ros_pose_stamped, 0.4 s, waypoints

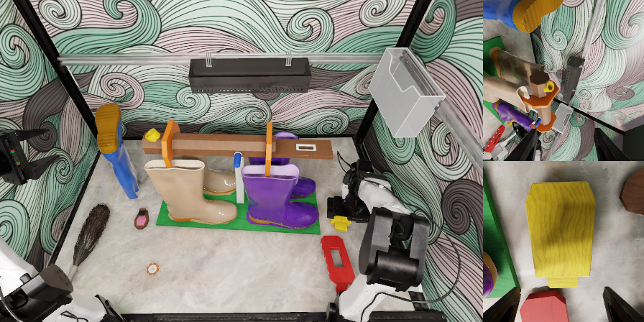R 315 -384 60, 12 -3 -99, -17 -99 1, 85. L 285 372 457, 82 -43 -37, 44 7 89, 57. Camera -127 -56 888, 64 1 -77, 0 -100 -1
right_pose: {position: {x: 0.3148, y: -0.3841, z: 0.0601}, orientation: {x: 0.995, y: -0.083, z: 0.060, w: 0.011}}
right_gripper: {position: 0.0850}
left_pose: {position: {x: 0.2852, y: 0.3725, z: 0.4573}, orientation: {x: 0.643, y: 0.522, z: 0.222, w: 0.514}}
left_gripper: {position: 0.0571}

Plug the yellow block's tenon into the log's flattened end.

right_pose: {position: {x: 0.3428, y: -0.3882, z: 0.0701}, orientation: {x: 0.990, y: -0.074, z: 0.122, w: 0.011}}
right_gripper: {position: 0.0861}
left_pose: {position: {x: 0.2846, y: 0.3716, z: 0.4577}, orientation: {x: 0.643, y: 0.521, z: 0.220, w: 0.517}}
left_gripper: {position: 0.0577}
